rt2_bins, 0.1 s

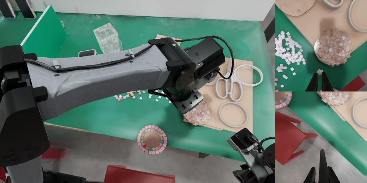R 119 -195 98, 31 25 -92, 63 -78 0, 22. L 294 -54 84, 17 -20 -96, -74 -67 1, 9. Camera 54 -4 566, 46 17 -87, 18 -98 -10

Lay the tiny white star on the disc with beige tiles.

0 128 128 128 128 128 128 192 129 118 126 128 128 127 255
